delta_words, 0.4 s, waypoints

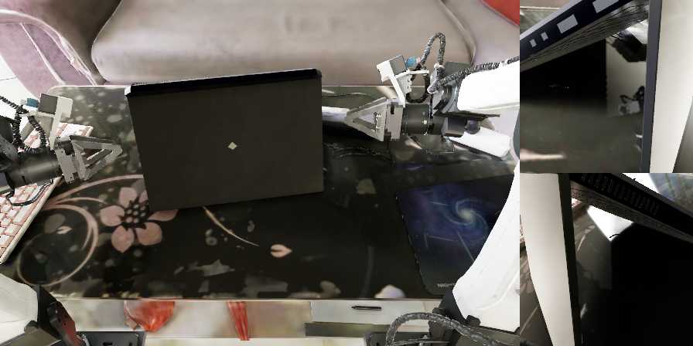R 181 431 486, -95 19 26, 32 49 81, 51. L -282 441 415, 83 19 52, 54 -47 -69, 50. Camera 562, 0 78 62, 100 1 0

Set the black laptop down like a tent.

R up 3 away 2 tipaway 1 open 1 L up 5 away 2 tipaway 1 open 1
